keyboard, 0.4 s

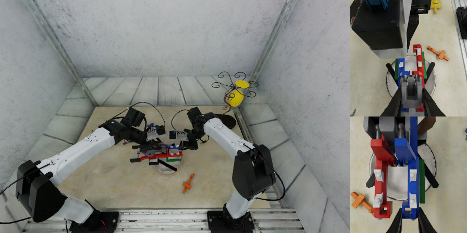R 37 648 356, -49 87 -5, -7 2 100, 22. L -72 585 330, 71 70 5, 8 -1 -100, 24. Camera 792, 0 75 66, 100 0 0

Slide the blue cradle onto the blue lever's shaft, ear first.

R> s1 z13 L> x24
